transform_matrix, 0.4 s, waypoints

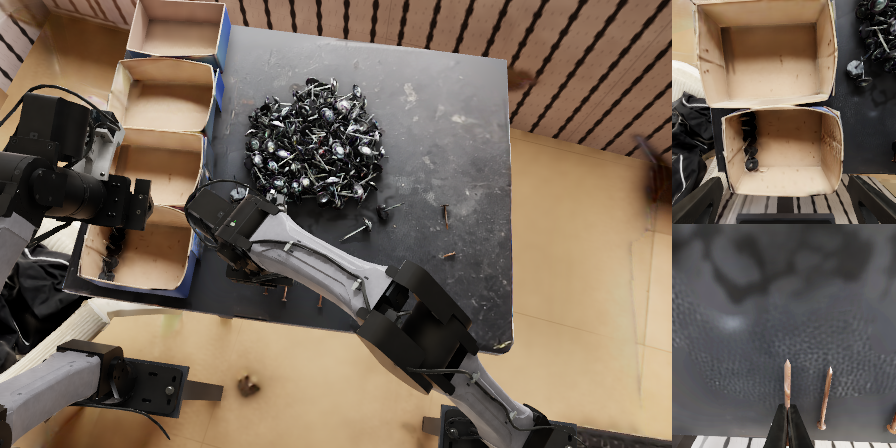R 205 102 29, 1 2 -100, 1 -100 -2, 2. L 242 311 188, 28 1 -96, 1 -100 0, 92. Camera 15 -39 903, 32 4 -95, 14 -99 0
right matrix: 1.000 0.006 0.006 0.205 0.006 -1.000 0.021 0.102 0.007 -0.021 -1.000 0.029; gripper: 0.002
left matrix: 0.960 0.006 0.279 0.242 0.005 -1.000 0.006 0.311 0.279 -0.004 -0.960 0.188; gripper: 0.092

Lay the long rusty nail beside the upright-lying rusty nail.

right matrix: 1.000 0.005 -0.008 0.202 0.005 -1.000 0.000 0.102 -0.008 0.000 -1.000 0.017; gripper: 0.000
left matrix: 0.960 0.006 0.280 0.242 0.005 -1.000 0.005 0.311 0.280 -0.004 -0.960 0.188
